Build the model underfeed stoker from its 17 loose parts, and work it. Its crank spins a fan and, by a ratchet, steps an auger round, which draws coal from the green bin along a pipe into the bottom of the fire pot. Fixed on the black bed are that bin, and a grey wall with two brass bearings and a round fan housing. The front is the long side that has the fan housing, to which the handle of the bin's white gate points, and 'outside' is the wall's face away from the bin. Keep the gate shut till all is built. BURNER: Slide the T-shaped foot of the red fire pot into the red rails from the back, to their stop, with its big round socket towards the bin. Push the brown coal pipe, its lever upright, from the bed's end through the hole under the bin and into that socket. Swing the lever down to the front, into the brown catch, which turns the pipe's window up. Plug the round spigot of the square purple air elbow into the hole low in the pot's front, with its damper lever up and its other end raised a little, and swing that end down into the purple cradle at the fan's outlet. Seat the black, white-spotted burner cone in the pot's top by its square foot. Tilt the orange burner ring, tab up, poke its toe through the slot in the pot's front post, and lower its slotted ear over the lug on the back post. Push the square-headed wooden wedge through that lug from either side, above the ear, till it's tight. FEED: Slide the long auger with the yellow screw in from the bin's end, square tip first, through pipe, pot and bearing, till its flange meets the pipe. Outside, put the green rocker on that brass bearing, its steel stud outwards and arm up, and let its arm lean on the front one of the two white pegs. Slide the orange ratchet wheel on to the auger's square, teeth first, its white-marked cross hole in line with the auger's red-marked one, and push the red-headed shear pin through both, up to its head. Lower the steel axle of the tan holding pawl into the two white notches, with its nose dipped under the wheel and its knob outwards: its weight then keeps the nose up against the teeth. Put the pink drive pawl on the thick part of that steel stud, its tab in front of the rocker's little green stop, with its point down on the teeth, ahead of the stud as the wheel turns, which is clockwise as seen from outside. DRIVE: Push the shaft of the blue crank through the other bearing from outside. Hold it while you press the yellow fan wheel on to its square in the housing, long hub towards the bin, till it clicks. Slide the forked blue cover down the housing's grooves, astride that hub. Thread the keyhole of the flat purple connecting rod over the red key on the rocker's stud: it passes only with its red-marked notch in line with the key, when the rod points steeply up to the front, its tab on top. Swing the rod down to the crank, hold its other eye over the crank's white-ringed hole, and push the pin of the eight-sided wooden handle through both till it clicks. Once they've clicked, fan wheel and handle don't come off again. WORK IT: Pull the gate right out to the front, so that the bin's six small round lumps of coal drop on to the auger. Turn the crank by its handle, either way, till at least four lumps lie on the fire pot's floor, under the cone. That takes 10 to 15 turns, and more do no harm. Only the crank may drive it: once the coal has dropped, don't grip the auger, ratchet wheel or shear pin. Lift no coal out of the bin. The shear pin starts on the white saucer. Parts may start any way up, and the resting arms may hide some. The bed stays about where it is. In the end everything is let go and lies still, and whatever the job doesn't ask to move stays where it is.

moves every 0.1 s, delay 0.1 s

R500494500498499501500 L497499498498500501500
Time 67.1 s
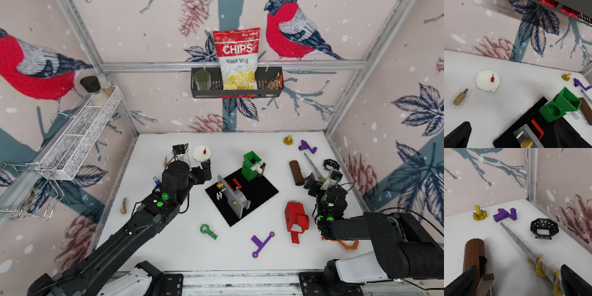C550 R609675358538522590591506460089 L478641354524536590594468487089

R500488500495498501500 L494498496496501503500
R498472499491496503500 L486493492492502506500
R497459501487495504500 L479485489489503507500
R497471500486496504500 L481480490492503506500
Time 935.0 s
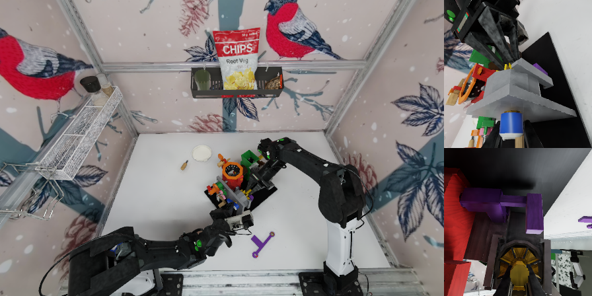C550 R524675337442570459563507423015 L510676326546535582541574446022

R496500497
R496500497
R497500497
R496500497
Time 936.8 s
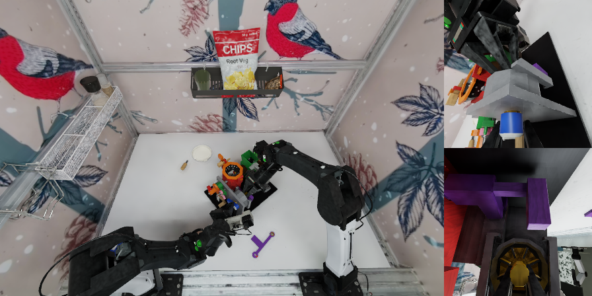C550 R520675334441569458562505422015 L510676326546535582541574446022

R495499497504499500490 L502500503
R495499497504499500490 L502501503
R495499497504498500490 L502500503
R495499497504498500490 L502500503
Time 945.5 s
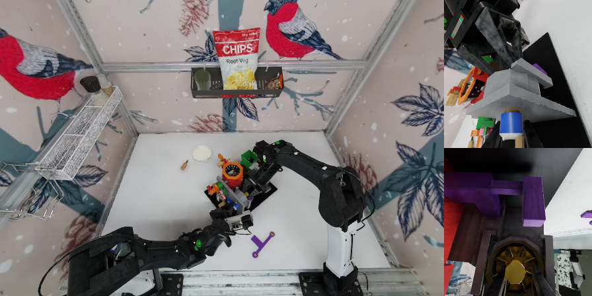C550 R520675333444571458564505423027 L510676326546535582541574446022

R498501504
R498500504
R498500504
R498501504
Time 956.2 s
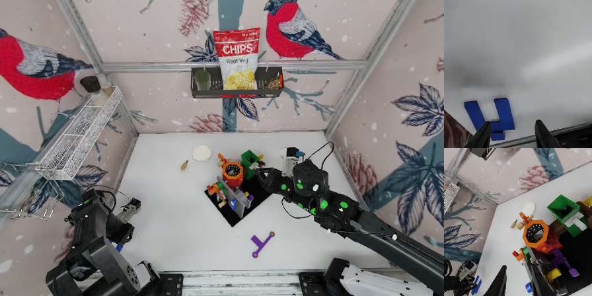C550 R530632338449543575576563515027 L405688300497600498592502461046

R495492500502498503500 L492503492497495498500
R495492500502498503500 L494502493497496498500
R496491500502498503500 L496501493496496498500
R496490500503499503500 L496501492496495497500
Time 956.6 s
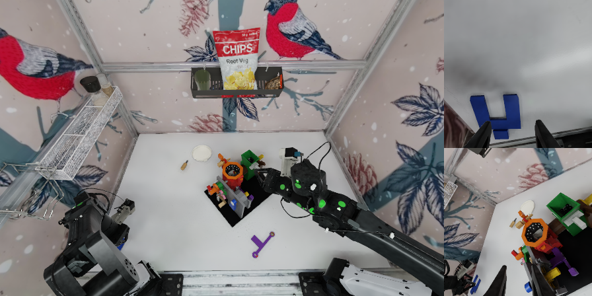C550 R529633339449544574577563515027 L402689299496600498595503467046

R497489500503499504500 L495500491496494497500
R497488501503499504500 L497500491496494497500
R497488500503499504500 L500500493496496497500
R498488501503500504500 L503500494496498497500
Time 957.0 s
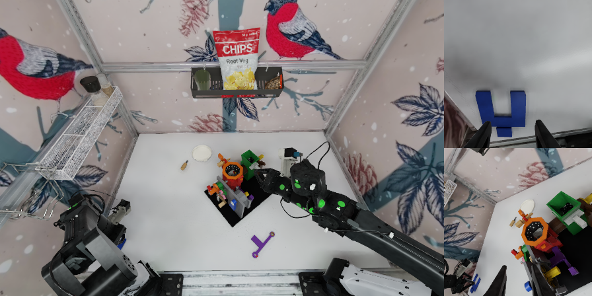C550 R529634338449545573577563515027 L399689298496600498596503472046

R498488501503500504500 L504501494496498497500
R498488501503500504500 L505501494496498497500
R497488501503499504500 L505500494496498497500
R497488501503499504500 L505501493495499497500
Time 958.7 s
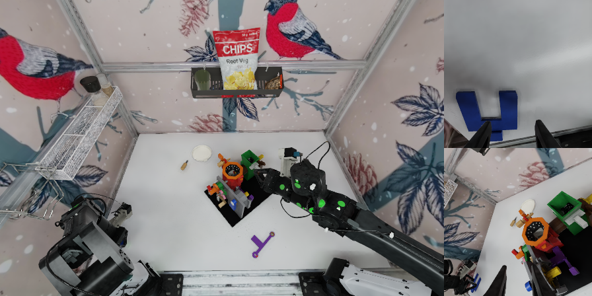C550 R529633338449545573576563515027 L401694294503599490597495475046

R498490501503500503500 L502517495
R498490501503500503500 L503515495
R498490501503500503500 L503513495
R499492500502500503500 L503511495
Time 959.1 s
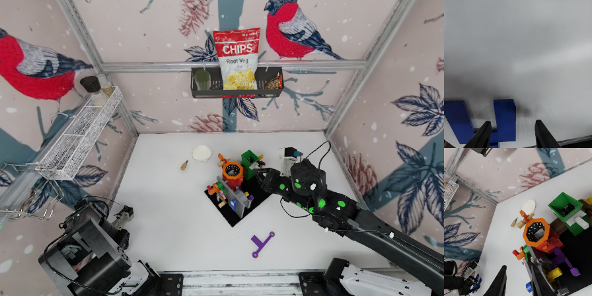C550 R529632339448544574576563516027 L401697294502600490597495475046

R500494500 L503509495
R500496500 L504507494
R500497499 L502505497500501499500
R500497499 L501504498501501500500
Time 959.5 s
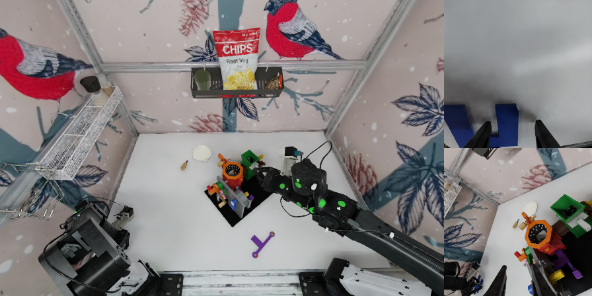C550 R528632339448542574575564516027 L401698295502600491597496475046

R500497499 L499503500502501501500
R500497499 L499502502502501502500
R500497499 L499501502502501502500
R500497499
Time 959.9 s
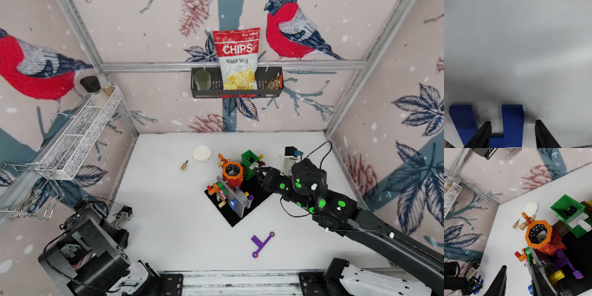C550 R528631339448542574575564516027 L399698295500600493597498476046

R501497499 L502501500
R501497499 L502501499
R501497500 L503501499
R500497499 L503501499
R500497499 L503501499
R500497499 L503501499
R501498499 L503501499
R500497499 L503501498
R500497499 L503501498
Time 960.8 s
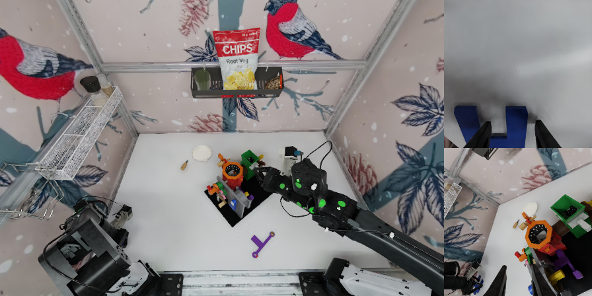C550 R528631339448542574575564516027 L399698296499600494597500476046

R500497499 L502501499
R501498499 L502501499
R501498499 L502501499
R501498500 L502501499
R500498499 L502501499
R500498499 L502501499
R500498499
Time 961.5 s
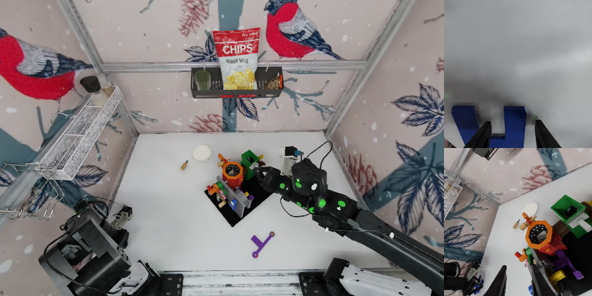C550 R528631339448542574575564516027 L399699296499600494597500476046

R501498500
R501498499
R500498499 L501500500500501500460
R500498499 L500500500500501500460
R501498499 L500500500500500500475
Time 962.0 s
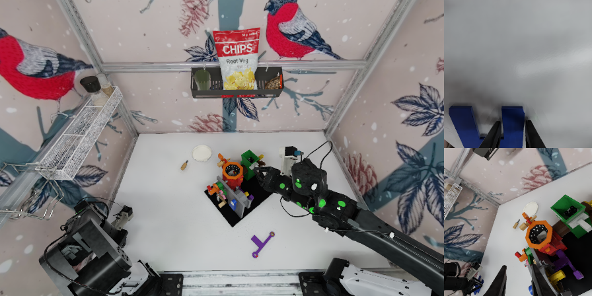C550 R528631339448542574575564516027 L399699295499600494597500475021

R501498499 L500500500500500500480
R501498499 L500500500500500500480
R501498499 L500500500500500500480
R501498499
R500498499
R500498499
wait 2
R498496504502500501500 L500493500
R495494508503500503500 L500486501
R491497513503499503500 L508477507503498499490
R488502517 L516471512505496498490
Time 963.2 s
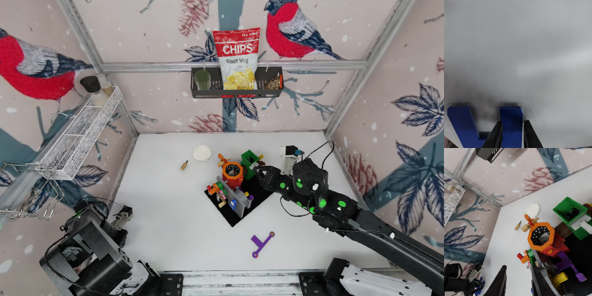C550 R528629340447539575573566518027 L400697295498600494597500475021

R489508517 L528472518507493497490
R490509514 L538476519508489495490
R492506511 L541481518508487493490
R495504508 L540482518508485492490
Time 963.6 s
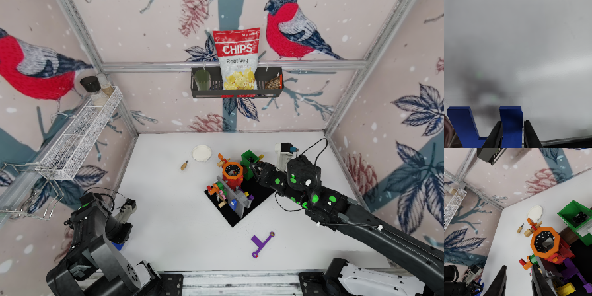C550 R525631344446538575572567518027 L407690301497600502597503477021

R497504506 L540483519508484491490
R498504504 L541482522508484490490
R499505504 L530485517506486492490
R499508503499500497500 L528484518506486491490
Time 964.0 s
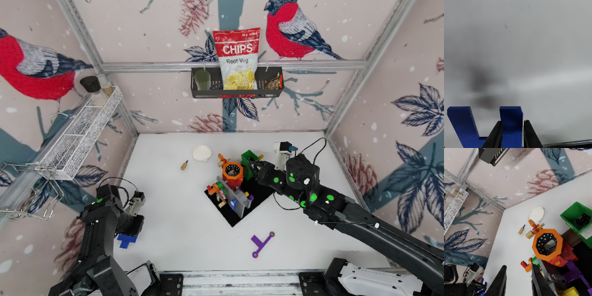C550 R524630345446537576572567519027 L419685307502600509599499486021

R500511502498500496500 L530482521506485490490
R500513501497500495500 L536479525507485489490
R500513500497500495500 L528482520506488491490
R500512500497500496500 L527482521505486489490
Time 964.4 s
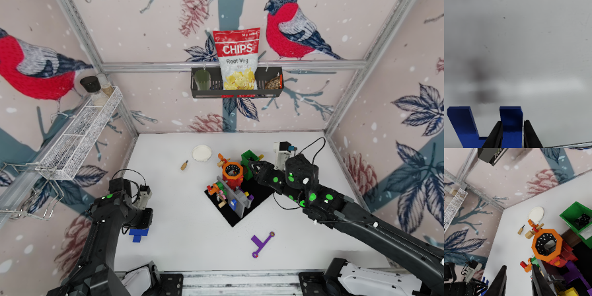C550 R524631345446537575572567518027 L429682312509599515600492494021

R500512499498500496500 L529482524504485488490
R500512499498500496500 L535479530505485487490
R501512500498500496500 L528484525504488489490
R501512500498500496500 L528485524503486488490
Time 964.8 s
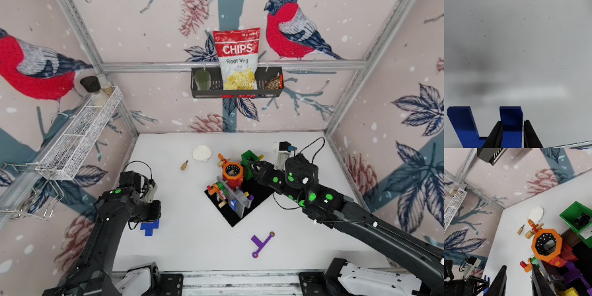C550 R524631345446538575572567518027 L439677317516597519599483503021

R501512500498500496500 L530483525502485486490
R500512499498500496500 L535480529502485485490
R500512500498500496500 L539478531501484484490
R501512500498500496500 L539478531500483483490
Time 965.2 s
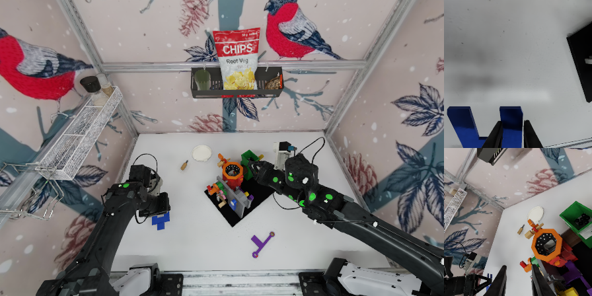C550 R524631345446538575572567518027 L448673322524595521595473514021

R501512500498500496500 L535480528499483484490
R500512499498500496500 L536480528498483483490
R500512500498500496500 L538480528497482482490
R501512500498500496500 L534481526497484484490
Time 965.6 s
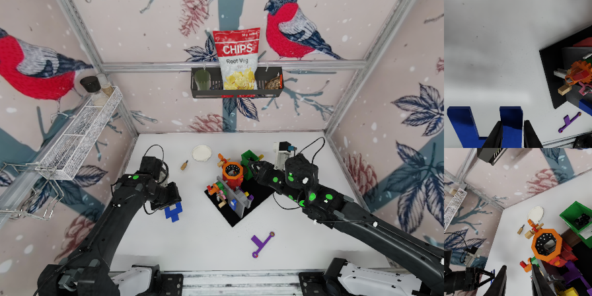C550 R524631345446538575572567518027 L459668329533591523588461527021

R501512500498500496500 L535480527496484484490
R500512499498500496500 L536479528495483483490
R500512500498500496500 L532482525496486485490
R501512500498500496500 L534482525494485484490
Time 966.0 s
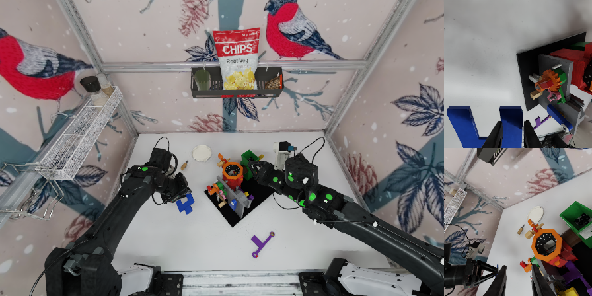C550 R524631345446538575572567518027 L469664335542588524578452541021

R501512500498500496500 L537481526492484483490
R501512500498500496500 L532482524494487486490
R500512499498500496500 L534481525493486485490
R500512499498500496500 L536480525491485484490
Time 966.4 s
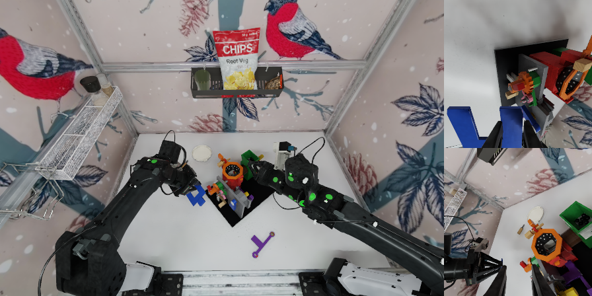C550 R524631345446538575572567518027 L478660340550584523565447554021

R500512500498500496500 L531483523493487486490
R501512500498500496500 L534483524491487485490
R501512500498500496500 L535482524489486484490
R501512500498500496500 L530484522491489486490
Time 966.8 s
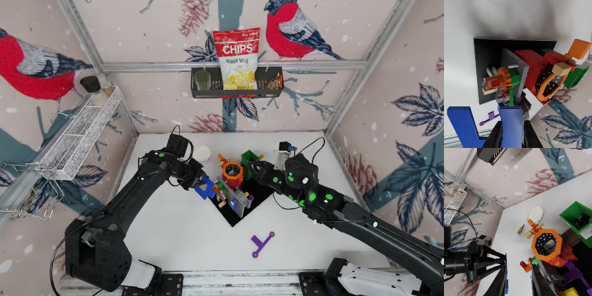C550 R524631345446538575572567518027 L486656346556580522552445566021

R501512500498500496500 L533483522489488486490
R500512499498500496500 L536483522487487485490
R500512499498500496500 L531485519490490487490
R501512500498500496500 L533485519488489486490
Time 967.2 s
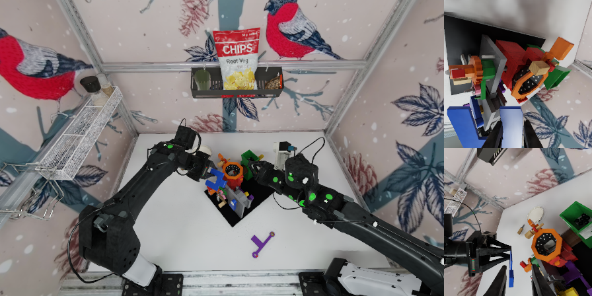C550 R524631345446538575572567518027 L495651352562575521538447576021

R501512500498500496500 L532485519486488486490
R501512500498500496500 L530485519489490488490
R500512500498500496500 L529487517489491488490
R500512500498500496500 L525489514489492489490
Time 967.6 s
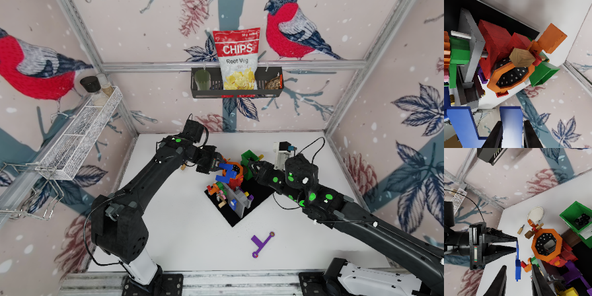C550 R524631345446538575572567518027 L503648357568571520523454586021

R500512499498500496500 L525489516490493490490
R501512500498500496500 L523490514491494491490
R501512500498500496500 L520492512492495492490
R501512500498500496500 L517493510493496493490
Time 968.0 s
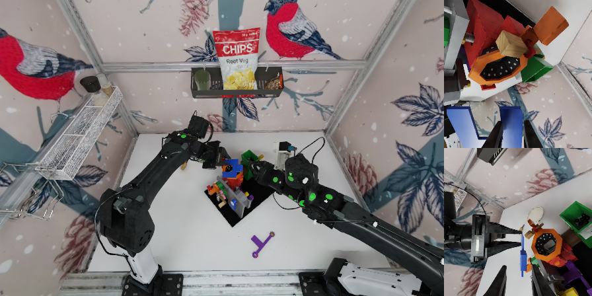C550 R524631345446538575572567518027 L508645360571568519514460591021

R500512499498500496500 L516494510494497493490
R500512499498500496500 L514495508496498494490
R501511500498500496500 L511497506497499495490
R502511500498500496500 L510497505498500496490
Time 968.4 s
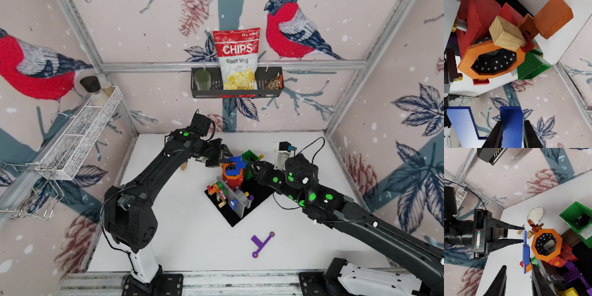C550 R524631345446538575572567518027 L510644361572567518510464593021

R501512500497500496500 L506498506500499498490
R500512499497500496500 L502498507501499499490
R500511500497500497500 L500498507502498500490
R500510500498500497500 L500499507
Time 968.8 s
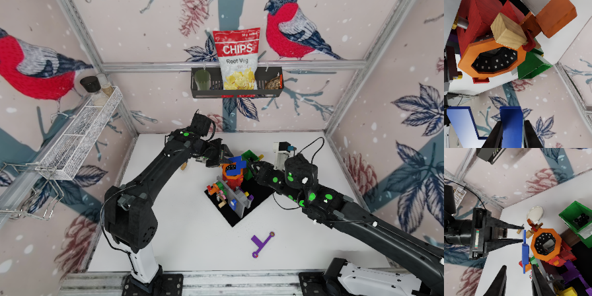C550 R524631345446538575573566518027 L510644361573566518510465593021

R501509500498500497500 L500499507
R500509499498500497500 L501498506
R501509499498500497500 L501498506
R501509500498500497500 L501498506
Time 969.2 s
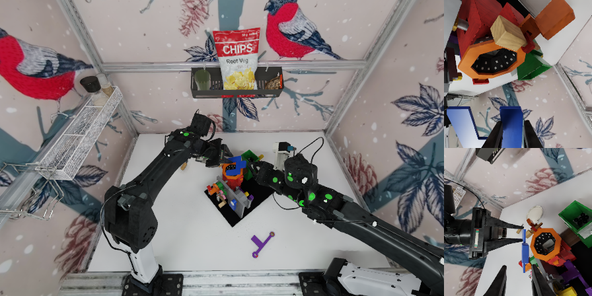C550 R524632345446538575573566518027 L510644362572567518509464593021

R501509500498500497500 L501498506
R500509499498500497500 L501498505
R501509499498500497500 L501498505
R501509500498500497500 L501498505
R501509500498500497500 L501498504
R501509500498500497500 L501498504
R500509499498500497500 L501498504
R500509499498500497500 L501499504
R500508500498500497500 L501498504
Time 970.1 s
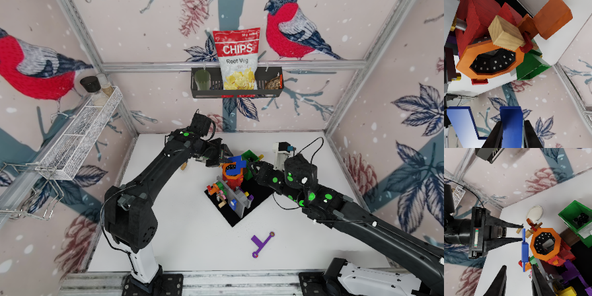C550 R524632345446539575573566518027 L510644362572567519509464593021

R501507500 L501498504
R501507500 L501498504
R501506500 L501498504
R500505500 L501498504
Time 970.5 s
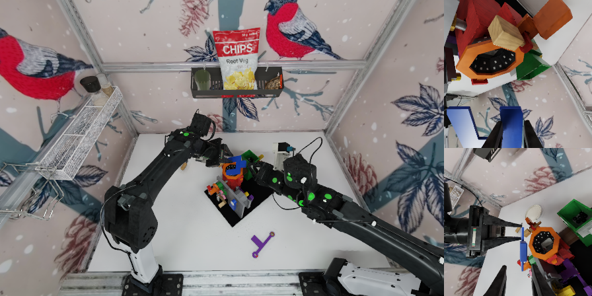C550 R524633345447540575573566518027 L510644362572567519509464593021

R500505500 L501499504
R500505500 L501498504
R500505500 L501498503
R500505500 L501499503
R500504500 L501499503
R501502500 L501499503
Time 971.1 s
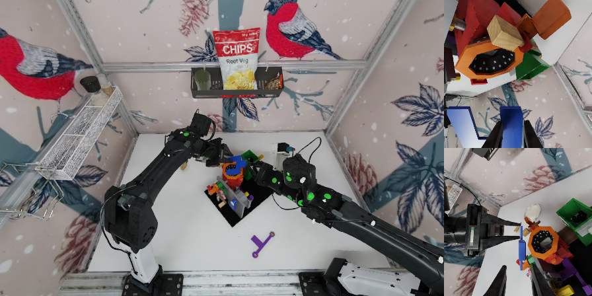C550 R524634345447541574574565517027 L510644362572567519509464593021

L501499503
L501499503
L501499503
L501499502
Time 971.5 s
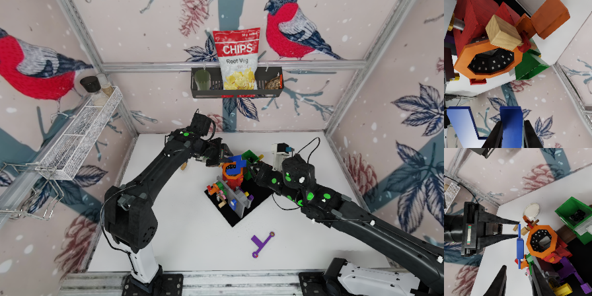C550 R524634345447542574575564517027 L510644362572566520508463593021

L501499502
L501499503
L500499503
L500499503
L501499502
L501499502
L501499502
L501499503
L501499502
L501499502
L500499503
L500499503
L501499502
L501499502
L501499502
L500499503
L501499502
L501499502
L501499502
L501499502
L501499502
L501499502
L500499502
R498501501 L500499502
R497502503 L500500502
R493505507501500501500 L501499502
R490508511 L501499502
R491508511
R491508511500499502500
R492506510
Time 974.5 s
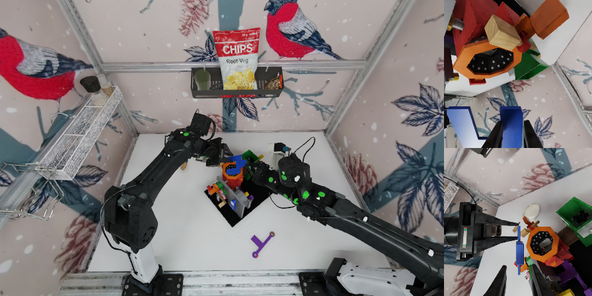C550 R522636347448542574575564517027 L510644362572566520508463593021

R491506510
R491506508
R491505507
R491504508
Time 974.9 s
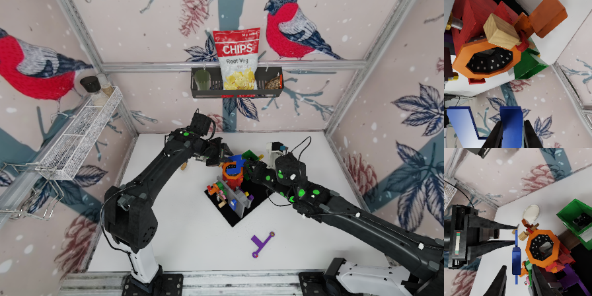C550 R521638350448541575575565516027 L510643363572566520508463593021

R491503508
R491503507 L500502501
R492502505 L500503500
R494501504 L500502500
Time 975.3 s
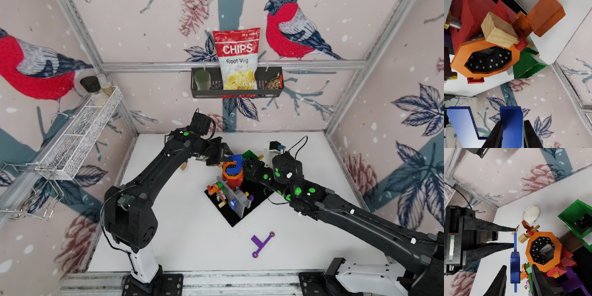C550 R520639351448541575575565516027 L510643363572566520508463593021

R494501502
R495502502
R495502502
R495502502
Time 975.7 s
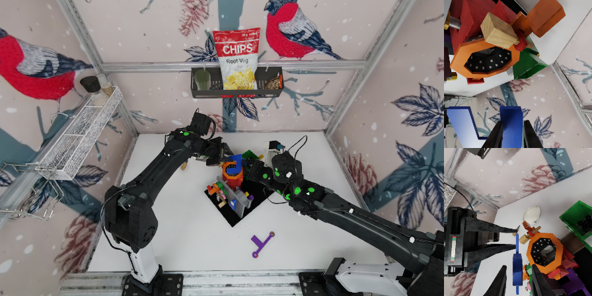C550 R520638352448540575574565516027 L510643363572566520508463592021

R495503501
R495503501
R495503501
R495503501
R495503501
R496503501
R498502501
hold
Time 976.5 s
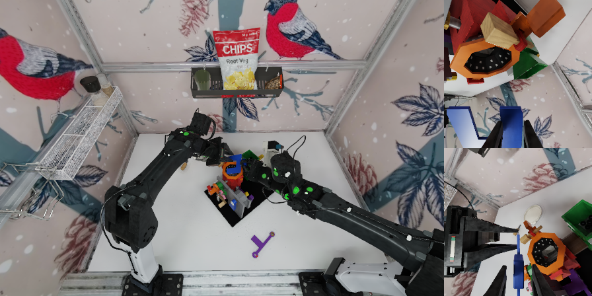C550 R519639352447540574574565517027 L510643363572566520508463592021

hold
hold
hold
R500501500500500500472
